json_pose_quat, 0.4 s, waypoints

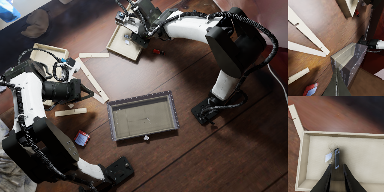R 393 -134 33, 43 27 -86, 55 -84 1, 27. L 274 124 99, -34 -62 -71, -33 -63 70, 0. Camera 46 56 856, 15 -10 -98, -56 -83 0
{"right": {"position": [0.393, -0.134, 0.033], "rotation": [0.070, -0.924, -0.278, -0.252], "gripper": 0.027}, "left": {"position": [0.274, 0.124, 0.099], "rotation": [0.368, 0.897, -0.225, -0.096], "gripper": 0.000}}

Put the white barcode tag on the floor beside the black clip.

{"right": {"position": [0.393, -0.135, 0.020], "rotation": [0.074, -0.927, -0.277, -0.240], "gripper": 0.022}}
